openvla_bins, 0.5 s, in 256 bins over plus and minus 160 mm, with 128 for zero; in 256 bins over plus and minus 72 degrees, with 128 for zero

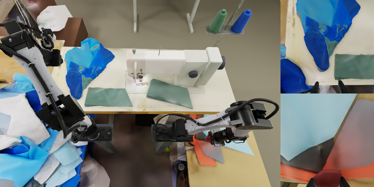R 453 295 967, -9 42 90, 8 91 -41, 32. L -375 -148 681, 0 -5 100, 100 0 0, 23. Camera 1077, 1 -47 -88

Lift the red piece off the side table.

109 96 95 127 120 129 76 128 128 128 128 128 128 67
